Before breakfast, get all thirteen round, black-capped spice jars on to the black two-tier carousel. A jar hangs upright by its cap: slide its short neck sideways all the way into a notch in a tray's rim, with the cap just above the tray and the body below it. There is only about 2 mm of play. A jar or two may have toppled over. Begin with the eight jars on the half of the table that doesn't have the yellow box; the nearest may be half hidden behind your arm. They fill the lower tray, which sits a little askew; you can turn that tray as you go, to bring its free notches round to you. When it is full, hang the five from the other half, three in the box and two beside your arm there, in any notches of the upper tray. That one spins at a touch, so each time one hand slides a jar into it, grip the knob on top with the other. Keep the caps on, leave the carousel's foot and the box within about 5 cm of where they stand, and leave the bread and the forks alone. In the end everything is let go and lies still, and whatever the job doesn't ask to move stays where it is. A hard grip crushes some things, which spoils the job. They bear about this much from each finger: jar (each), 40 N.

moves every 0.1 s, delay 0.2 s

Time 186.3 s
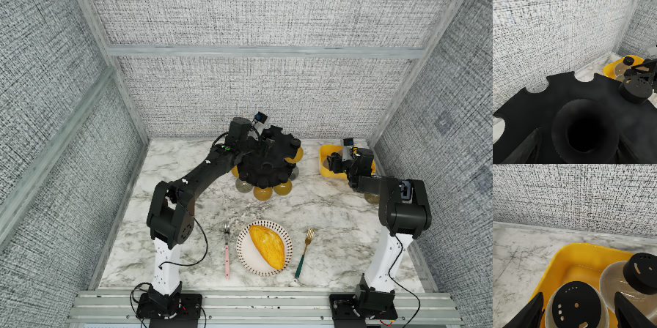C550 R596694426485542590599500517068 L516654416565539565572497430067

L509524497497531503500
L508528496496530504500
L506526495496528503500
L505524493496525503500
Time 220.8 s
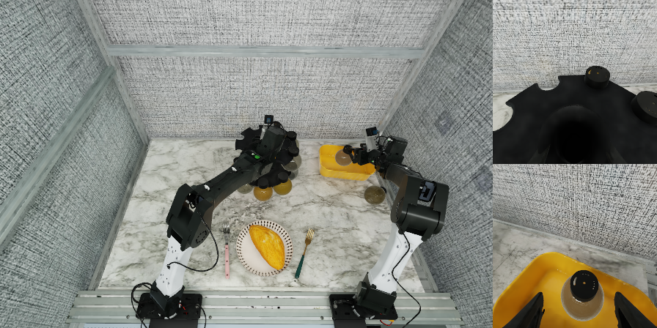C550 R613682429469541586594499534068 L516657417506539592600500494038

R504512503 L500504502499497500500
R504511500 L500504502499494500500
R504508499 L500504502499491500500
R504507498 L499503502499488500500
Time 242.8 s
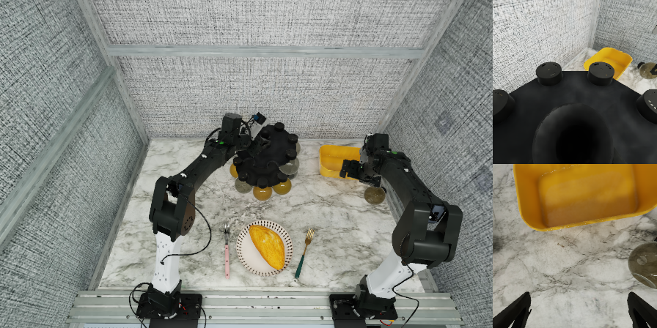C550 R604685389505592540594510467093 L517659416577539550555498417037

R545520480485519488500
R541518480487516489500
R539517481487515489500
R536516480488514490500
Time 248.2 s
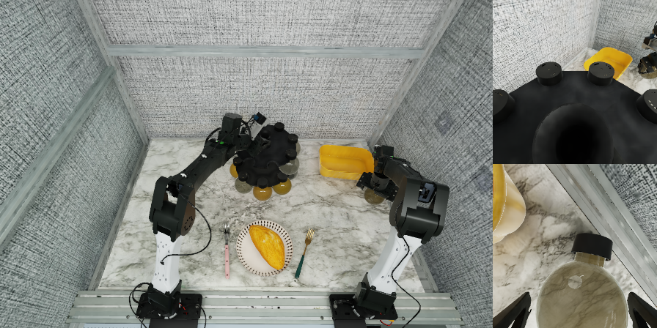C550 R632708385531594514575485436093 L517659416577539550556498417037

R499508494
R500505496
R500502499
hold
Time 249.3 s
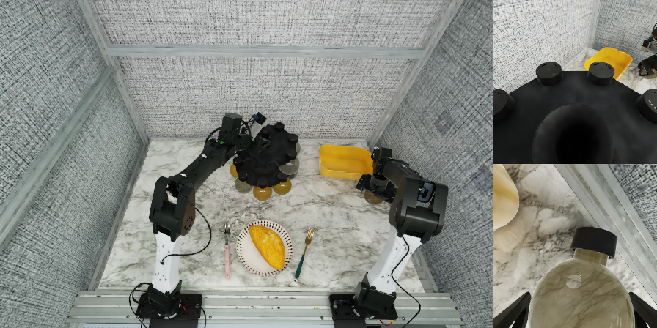C550 R632710384530595512576484437087 L517659416577539550556498417037

R501499500500500500490
R501499500500500500493
R500499500500500500494
R500499500500500500495
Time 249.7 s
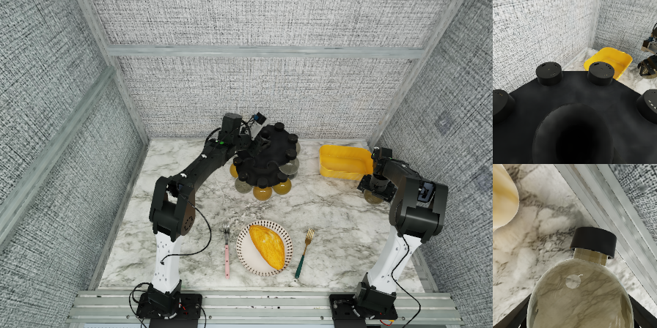C550 R632710384530595512576484437079 L517659416577539550556498417037

R500499500500500500495
R497492498500500500505 L500500500500497500500
R494485495 L500500500499493500500
R482484486 L499500501499490500500
R471482479 L498500501500488500500
R468482477501501499500 L499500501500489499500
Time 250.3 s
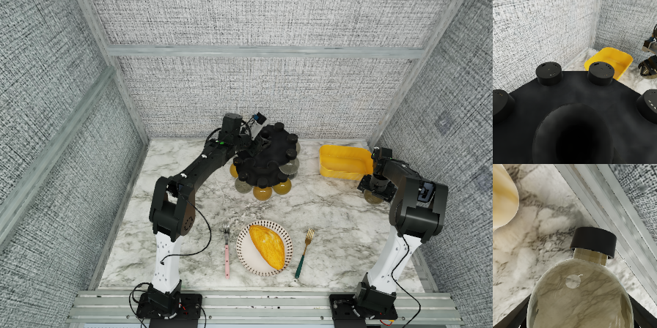C550 R630710382530595511577483438079 L517659416575540553559498419037

R464481478503502499500 L499500501500489499500
R465483478504504499500 L499500501500490499500
R464485474503505499500 L499500501500490499500
R474486481504505499500 L499500501500492499500
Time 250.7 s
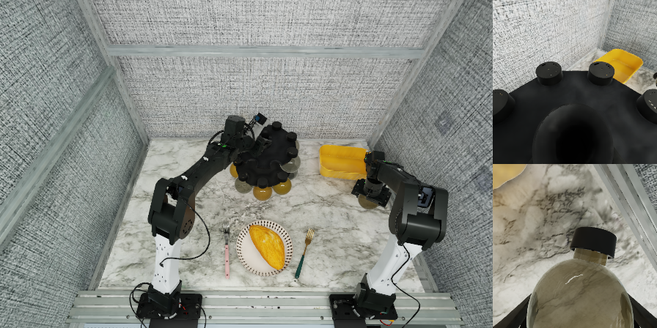C550 R619708374529595510578483439079 L517659416569540560566498425037

R474488481504505499500 L499500501500492499500
R472491478503505499500 L499500501500491499500
R467492473503505499500 L498500501500490499500
R473491481503504499500 L498500501500491499500
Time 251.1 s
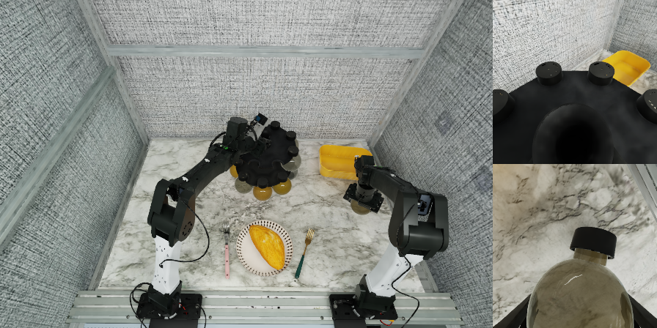C550 R611707369529595510576483438079 L517659416566540564570499429037

R473491480503505499500 L499500501500491499500
R473493478503505499500 L499500501500491499500
R472495474503505499500 L498500501500491499500
R475494477503505499500 L498500500500492499500
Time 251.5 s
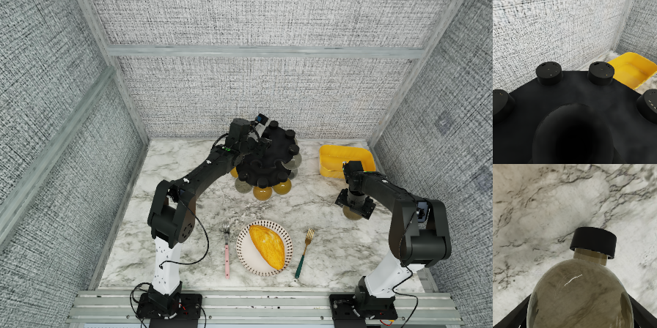C550 R601707363529595510576483437079 L517659416561541568575499434037

R481495482503505499500 L498500500500492499500
R485497485503505498500 L498500500500492499500
R487498485502505498500 L498501500500492499500
R489497487502504499500 L498500500500493499500
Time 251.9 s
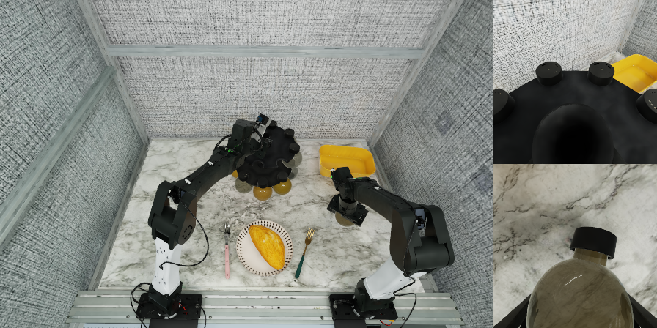C550 R592708357529595510576483437079 L517659416556541572579499439037

R493496489503504499500 L498500500500494499500
R496498491503504499500 L498501500500493499500
R497500493503503499500 L498501500500493499500
R498501496503502499500 L497500500500492499500
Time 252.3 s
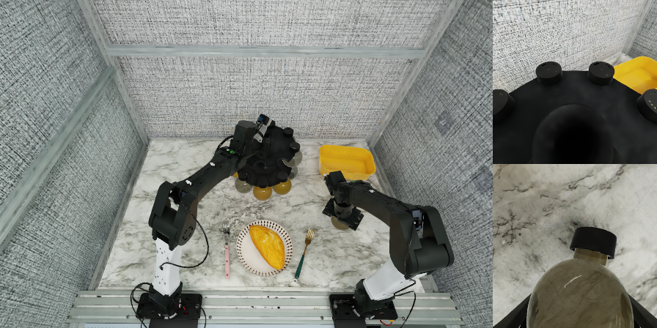C550 R590709354530595510575483436079 L517659416552541575582499443037

R497502498503502499500 L498500500500492498500
R498500499503502499500 L498501499500494498500
R498499499503502499500 L498501500500492498500
R499499498 L498500500500489499500
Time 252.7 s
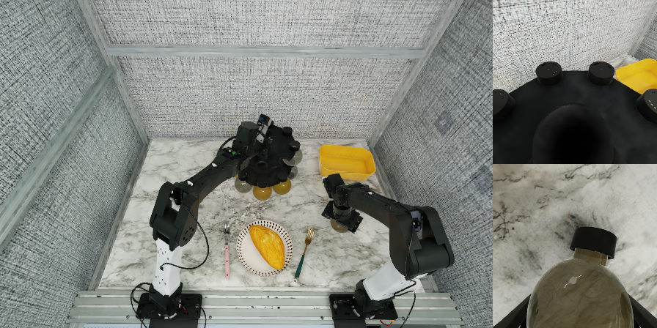C550 R589710353530595510574484435079 L517659417548541578585499448037

R499499498 L498500500500487499500
R499498498 L497500500500487499500
R499498497 L498500500500491499500
R499498497 L499500500501494499500
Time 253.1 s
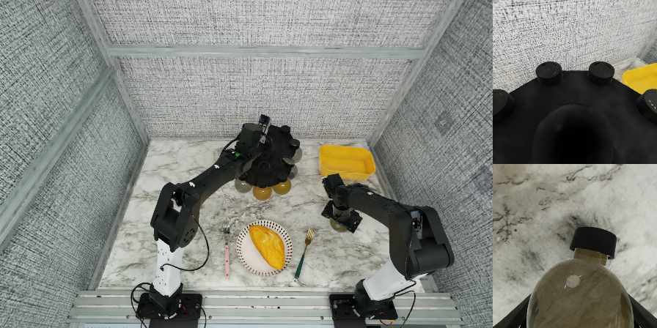C550 R589710354530595511573484434079 L516659416539541583591499458037

R500498498 L499500501500497499500
R500498498
hold
hold
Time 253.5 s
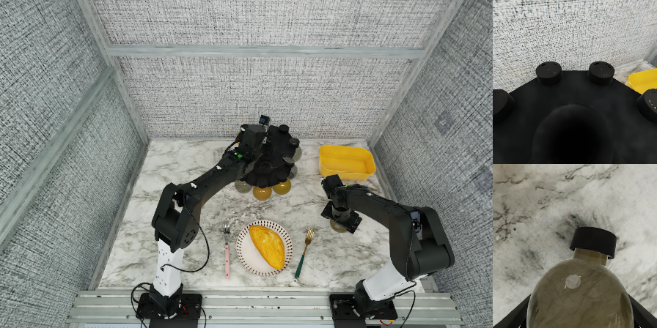C550 R589710353531594511573484433079 L516659416536541584592499460037

hold
hold
hold
hold
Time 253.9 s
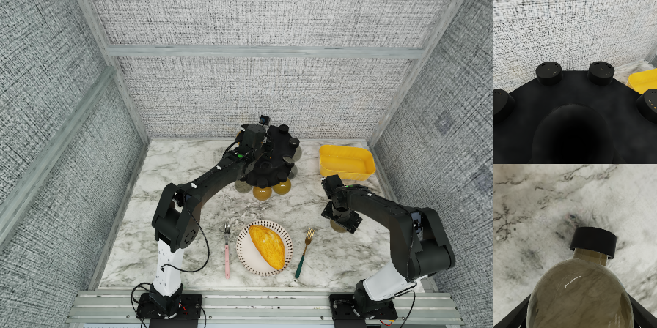C550 R589710353531594511573484433079 L516659416536541584592499461037

hold
R500500501500499500515
R500499501500499500515
R498494500498501502510
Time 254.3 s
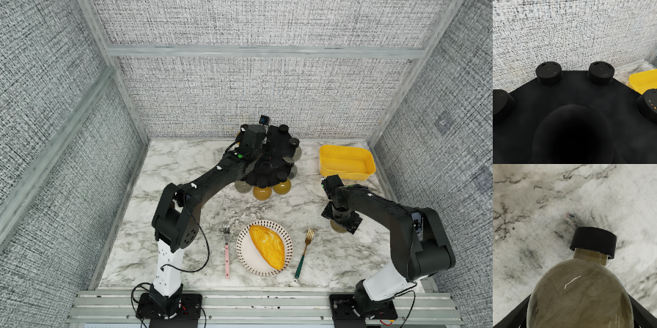C550 R589710353531594511573484433088 L516659416536541584592499461037

R496489499496502504500
R494481501493504509500
R492475502492506513500
R500481505489509517500
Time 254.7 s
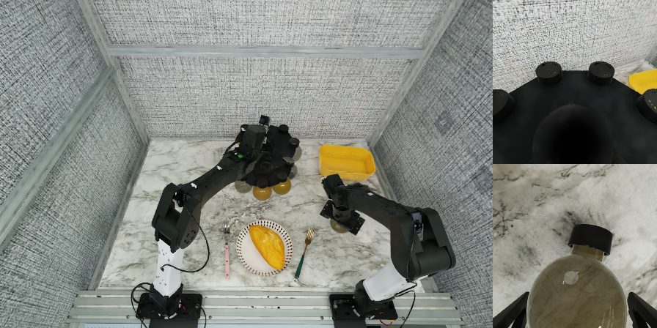C550 R588707353529595509573484434093 L516659416536541584592499461037

R507490505485510520500
R514500504483510523500
R514504503484509525500
R513503501487508527500
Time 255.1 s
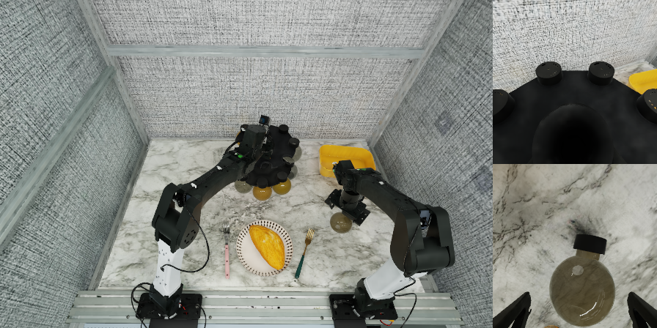C550 R592700357514599499565490425093 L516659416536541584592499461037

R512501502490507528500
R511502504493506527500
R509503504494505525500
R501503503496502519500
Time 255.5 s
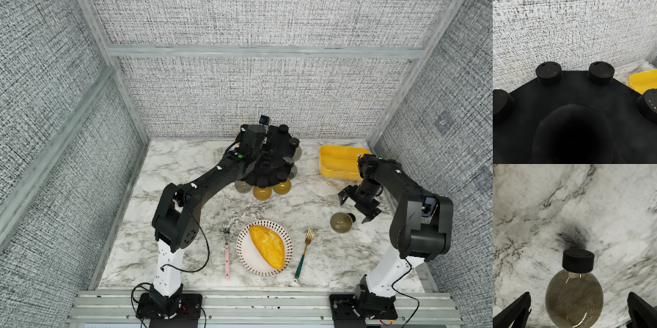C550 R601701359489599490556498417093 L516659416536541584592499461037

R499501503497501517500
R500499502498501515500
R502499504499502514500
R502500502499502511500
